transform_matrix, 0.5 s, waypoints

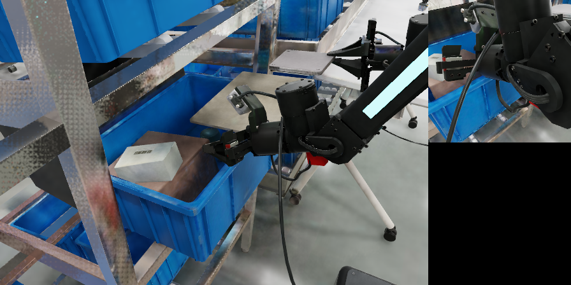R 337 -157 266, 98 14 -15, 15 1 99, 12. L 456 178 193, 91 5 -42, 9 94 32, 74. Camera 210 635 610, 38 -68 -62, -87 -49 0
right matrix: -0.137 0.154 0.979 0.337 0.991 0.007 0.137 -0.157 0.014 0.988 -0.154 0.266; gripper: 0.012
left matrix: -0.412 0.089 0.907 0.456 0.325 0.944 0.055 0.178 -0.852 0.317 -0.418 0.193; gripper: 0.074

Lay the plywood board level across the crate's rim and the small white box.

right matrix: -0.135 0.154 0.979 0.337 0.991 0.007 0.136 -0.157 0.014 0.988 -0.154 0.266; gripper: 0.000
left matrix: -0.092 0.385 0.918 0.403 0.619 0.745 -0.250 0.162 -0.780 0.545 -0.306 0.214; gripper: 0.064
